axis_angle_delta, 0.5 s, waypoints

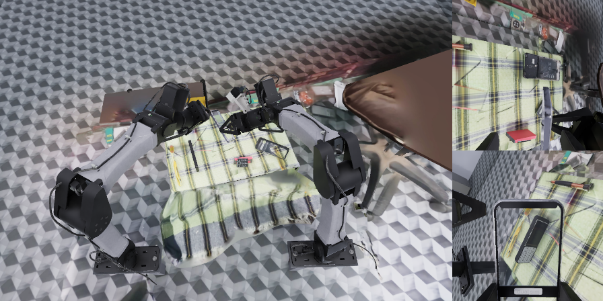R 393 -20 161, 7 83 -56, 56 -49 -66, 52. L 411 61 206, 55 -44 -71, 18 -77 61, 55. Camera -103 -17 950, 46 0 -89, -3 -100 -2

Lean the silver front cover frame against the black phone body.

right position: 0.3 0.1 0.1; rotation: -0.58 -0.76 0.28 0.3; gripper: 3.7
left position: 2.4 -2.6 -0.6; rotation: -0.78 -0.56 -0.29 4.3; gripper: 5.6
